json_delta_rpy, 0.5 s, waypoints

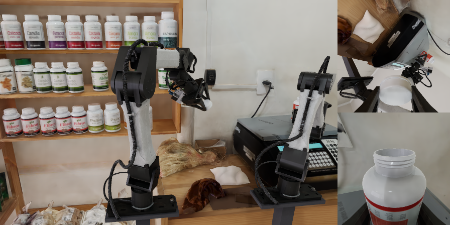R 417 -538 252, 97 -26 1, -26 -97 3, 61. L 271 -24 351, 23 -66 -71, 65 -44 62, 45. Camera -610 228 604, 95 -12 -30, -12 -99 0

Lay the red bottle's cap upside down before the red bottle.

{"right": {"position": {"x": -20.0, "y": 6.3, "z": 8.9}, "rotation": {"roll": 0.1, "pitch": -0.2, "yaw": 0.2}, "grip": 0.90}, "left": {"position": {"x": 36.1, "y": -112.2, "z": 32.8}, "rotation": {"roll": -8.9, "pitch": -38.7, "yaw": -24.7}, "grip": 0.00}}
